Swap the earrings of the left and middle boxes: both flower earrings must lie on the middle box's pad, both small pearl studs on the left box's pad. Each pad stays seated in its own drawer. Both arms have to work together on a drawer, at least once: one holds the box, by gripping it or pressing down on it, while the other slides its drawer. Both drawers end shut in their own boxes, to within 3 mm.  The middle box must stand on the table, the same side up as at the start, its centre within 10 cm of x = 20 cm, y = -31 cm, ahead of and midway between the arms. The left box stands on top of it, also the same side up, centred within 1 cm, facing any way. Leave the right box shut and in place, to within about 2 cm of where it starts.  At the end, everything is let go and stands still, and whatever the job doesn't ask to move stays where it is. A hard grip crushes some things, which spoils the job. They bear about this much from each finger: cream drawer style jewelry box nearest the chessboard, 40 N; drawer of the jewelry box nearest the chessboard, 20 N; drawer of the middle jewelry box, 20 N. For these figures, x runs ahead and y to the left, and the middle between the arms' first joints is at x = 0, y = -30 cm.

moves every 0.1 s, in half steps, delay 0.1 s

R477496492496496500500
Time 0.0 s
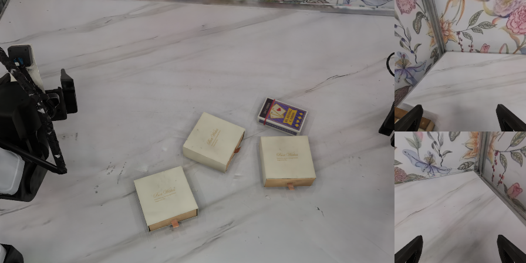C557 R609656363531531590594505466094 L430650380479519596598510519094

R454494486492492501500
R438488478490488501500
R433490476488490501500
R439500472482492504500
R443510469478494504500
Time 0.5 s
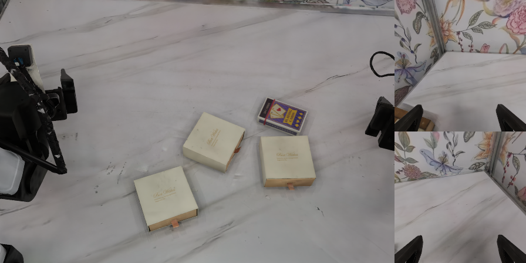C557 R596652361522533592597504476094 L430650380479519596598510519094

R445510467478496502500
R443506469480496502500
R441502471480496502500
R443494475482496502500
R440486478484496502500
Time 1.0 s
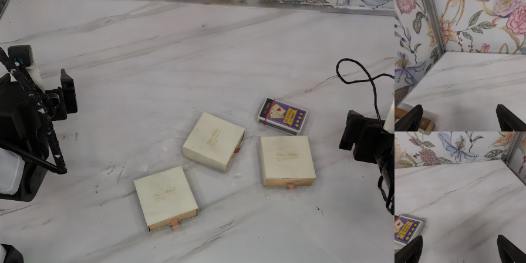C557 R582653355512545589599503485094 L430650380479519596598510519094

R437484476484496502500
R433484472482494502500
R433486470482494502500
R458488478488500501500
R458490478488500501500
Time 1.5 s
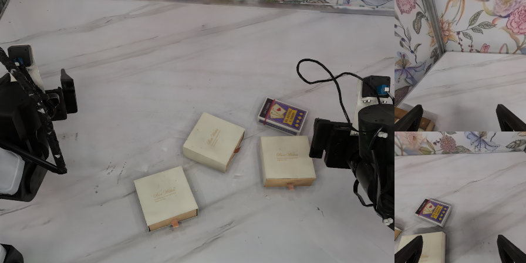C557 R565651350502553585600503496094 L430650380479519596598510519094

R450488477486498501500
R442482479488496501500
R436482480488496501500
R438492478486496499500
R431496474484496500500
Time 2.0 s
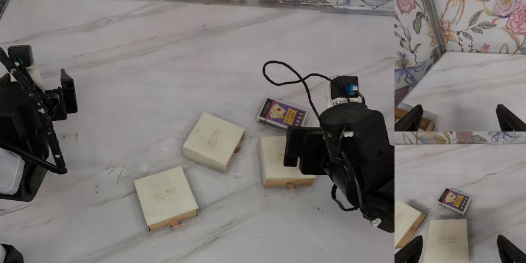C557 R552649345495561579600504503094 L430650380479519596598510519094

R454492482490500501500
R454492482490500501500
R448494481488498501500
R428494479486494501500
R446492485490496501500
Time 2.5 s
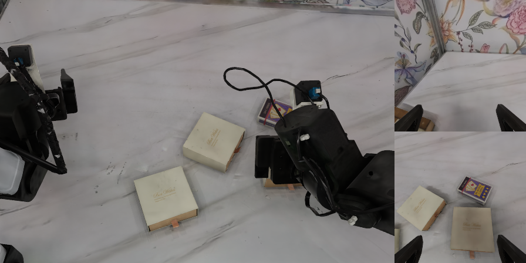C557 R538650340488568572599506511094 L430650380479519596598510519094

R448496483490496501500
R442500479488494501500
R421502475486490501500
R440498482490492503500
R440500482488494503500
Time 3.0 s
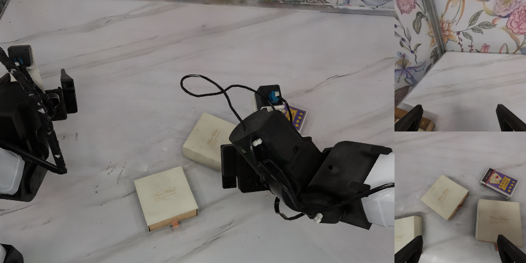C557 R525651336483573566598507517094 L430650380479519596598510519094

R436502478486492503500
R415502474484488504500
R436502478488490503500
R438502478488490503500
R433504476486490503500
